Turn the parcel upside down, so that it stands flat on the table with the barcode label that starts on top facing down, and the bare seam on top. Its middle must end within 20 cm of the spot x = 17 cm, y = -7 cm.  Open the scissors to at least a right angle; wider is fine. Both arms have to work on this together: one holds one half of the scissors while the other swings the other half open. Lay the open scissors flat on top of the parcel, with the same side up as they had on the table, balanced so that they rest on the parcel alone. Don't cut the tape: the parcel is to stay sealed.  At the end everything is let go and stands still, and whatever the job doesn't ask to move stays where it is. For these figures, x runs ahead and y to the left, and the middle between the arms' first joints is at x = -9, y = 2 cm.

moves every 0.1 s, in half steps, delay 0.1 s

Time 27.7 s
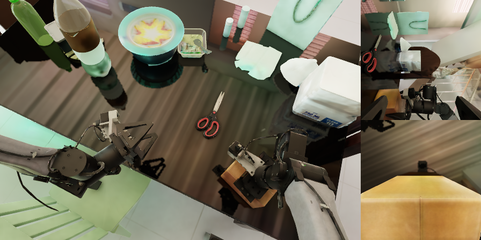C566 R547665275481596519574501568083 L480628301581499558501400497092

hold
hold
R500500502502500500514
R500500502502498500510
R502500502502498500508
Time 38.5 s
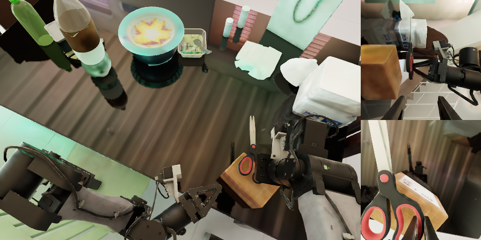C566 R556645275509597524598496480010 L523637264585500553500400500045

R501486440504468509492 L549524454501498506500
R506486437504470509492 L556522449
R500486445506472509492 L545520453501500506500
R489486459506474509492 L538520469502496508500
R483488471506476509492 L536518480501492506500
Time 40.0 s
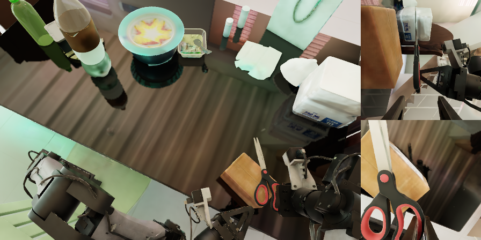C566 R563644260503597524600497499010 L541641253582502558501400501045

R485492499506496507492 L506510507503494503500
R492496500 L505508505503494503500
R496500501 L505508505503494503500
R498500502 L503508505503496505500
L501506506
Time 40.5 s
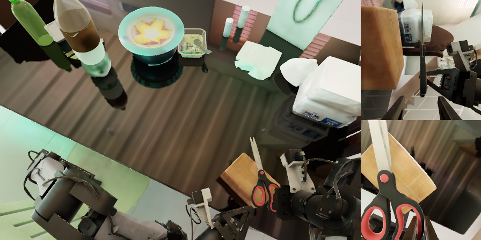C566 R561643260499596527600501502010 L541642253580502559502400501045

L501502504
hold
hold
hold
hold
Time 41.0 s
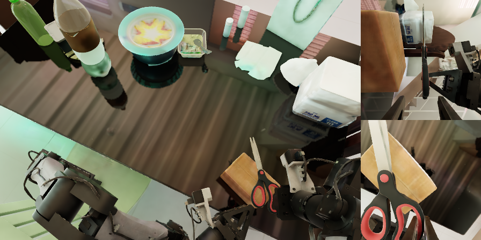C566 R561643260498596527600501502010 L541643253580503560504400499045

L510498510500492498500
L523498521500484498500
L531500530500478500500
L531510536501474504500
L516514527501482506460
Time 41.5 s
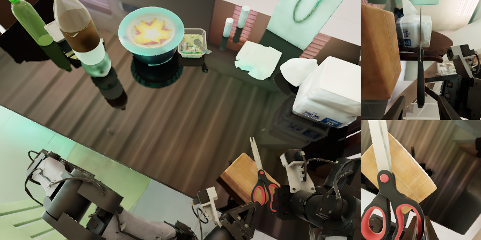C566 R561643260498596527600501502010 L546641256575501566501400501045

L503514516501490506460
L495516505501496504478
L495512503500498502492
L495510503500498502492
L494512501500498502492
L493512504500502502492
L489512505500508502492
L481512506500524502492
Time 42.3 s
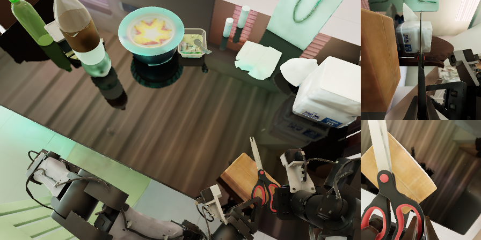C566 R561643260498596527600501501010 L547641258572502569502400500010

L474508510500536502492
R505496503 L473504516500546502492
R505494503 L473504518502550502492
R505494503 L476504520502552502492
R505494503 L477504524502554502492
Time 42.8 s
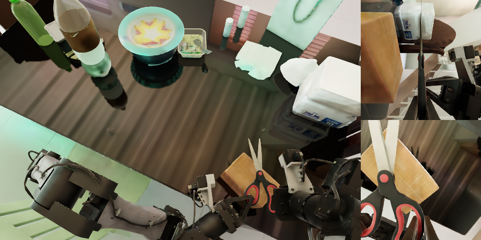C566 R560644259498596526600502502010 L543642259587502549502400501010

R505494503 L477502526503554503492
R505494503 L479502525503554503492
R505494503 L479502527505554503492
R504496501 L480504529504556501492
L480504529505558503492
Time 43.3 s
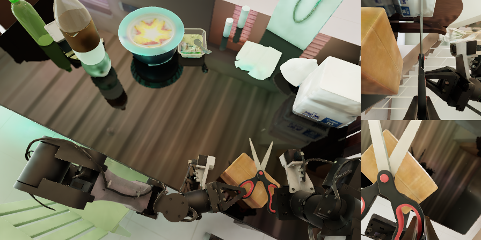C566 R560643260498596527600501501010 L539641263599501516501400501010

L479504527503558503492
L479506527503558503492
L479508525503558503492
R496502499 L479510527501558506492
R493502497 L479508525501558506492
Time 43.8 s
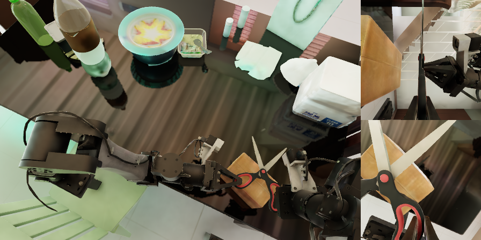C566 R562643260500596528600500500010 L537641269598501481500400499010

R493502497 L483508526501558506492
R495502497 L487510525501558506492
R497502497 L492510526501560504492
R497504495 L494512526501560504492
R497504495 L495512524499560504492
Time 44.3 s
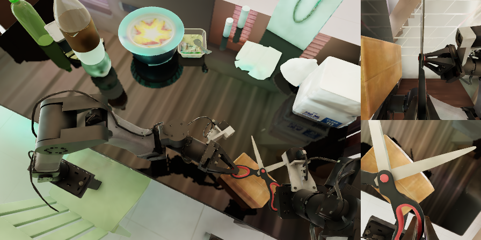C566 R561642261500596529600500501010 L535641275585501448500400498010

R494504493 L495512524499560506492
R493504495 L497510523499558506492
R493504495 L497510521499556506492
R493504495 L495510515499544506492
R493504495 L494510510499534506492
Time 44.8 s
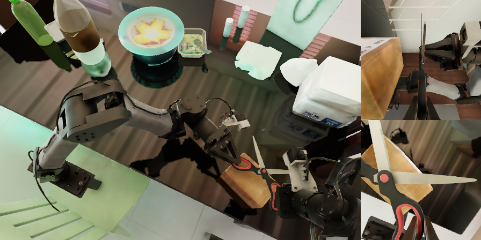C566 R562642261501596528600499500010 L537641281562501422499400498010

R493504495 L493510504499522506526
R493504497 L492508500499514504526
R496502501 L490506500498510502519
R502500510 L491494496502510498500
R507500513505500497492 L490488494503510495500
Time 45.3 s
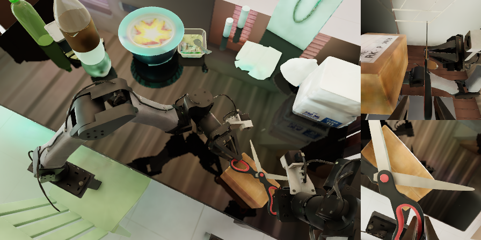C566 R560643258498597525600502501010 L537644282556503418504400499034

R507500513505502497492 L490486494503510493500
R507500511 L486484503502506491500
R506500509 L485484514504498491500
R504506509 L475482536503486493500
R504512509504500499492 L464478551503476493500
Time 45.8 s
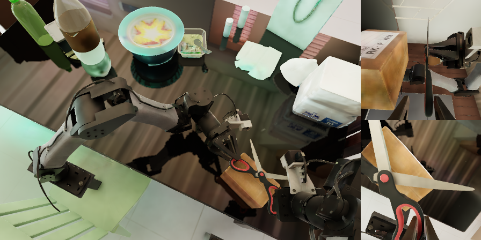C566 R560643259499597525600501501010 L536644283555503416505400500034

R501522506 L457464557504470491500
R504522509504498499492 L466446557506468488500
R504524507 L476434546509472484500
R504516507 L485438526510480481500
R504520507503496497492 L489450517509484484500
